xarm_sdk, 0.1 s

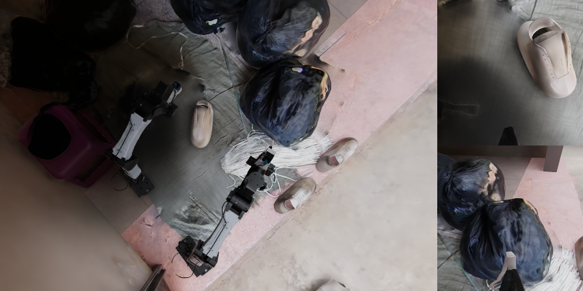R 555 -45 409, 90 35 -26, 36 -93 0, 2. L 352 364 285, 28 8 -96, 29 -96 1, 0. Camera 329 -10 1489, 7 9 -99, 79 -61 0
right.set_servo_cartesian([555.3, -45.0, 409.1, -179.8, -75.0, 20.7])
right.set_gripper_position(15)
left.set_servo_cartesian([351.6, 363.8, 285.5, 179.6, -16.6, 16.9])
left.set_gripper_position(0)

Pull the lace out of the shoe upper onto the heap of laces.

right.set_servo_cartesian([602.4, -56.1, 385.7, -179.9, -76.8, 17.8])
right.set_gripper_position(0)
left.set_servo_cartesian([350.6, 363.6, 284.1, 179.7, -16.2, 17.0])
